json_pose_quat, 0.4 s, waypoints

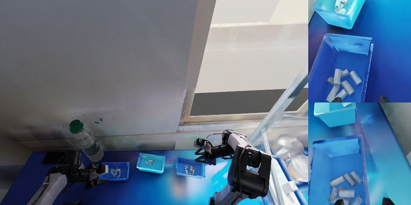R 247 -276 101, 11 74 -66, 95 -26 -14, 39. L 164 202 99, 19 -74 -65, -98 -17 -9, 39. Camera -109 -50 892, 70 0 -71, -3 -100 -2
{"right": {"position": [0.247, -0.276, 0.101], "rotation": [0.298, -0.742, -0.529, -0.286], "gripper": 0.039}, "left": {"position": [0.164, 0.202, 0.099], "rotation": [0.237, 0.683, -0.599, 0.344], "gripper": 0.039}}

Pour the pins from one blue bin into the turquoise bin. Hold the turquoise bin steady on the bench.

{"right": {"position": [0.252, -0.254, 0.062], "rotation": [0.326, -0.708, -0.550, -0.299], "gripper": 0.038}, "left": {"position": [0.165, 0.191, 0.058], "rotation": [0.225, 0.681, -0.624, 0.311], "gripper": 0.038}}
